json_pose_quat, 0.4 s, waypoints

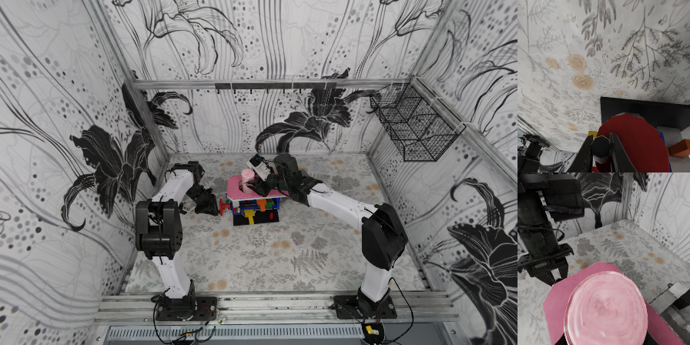R 382 91 236, 39 82 -42, 89 -46 -7, 40. L 324 237 106, -9 -39 -92, 99 7 -12, 14. Camera -129 58 895, 64 0 -77, -1 -100 -1
{"right": {"position": [0.382, 0.091, 0.236], "rotation": [0.304, -0.728, -0.423, -0.446], "gripper": 0.040}, "left": {"position": [0.324, 0.237, 0.106], "rotation": [0.102, 0.660, 0.723, -0.178], "gripper": 0.014}}

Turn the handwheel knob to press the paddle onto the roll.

{"right": {"position": [0.383, 0.091, 0.236], "rotation": [0.304, -0.729, -0.422, -0.446], "gripper": 0.000}, "left": {"position": [0.310, 0.241, 0.093], "rotation": [0.097, 0.660, 0.724, -0.176], "gripper": 0.000}}
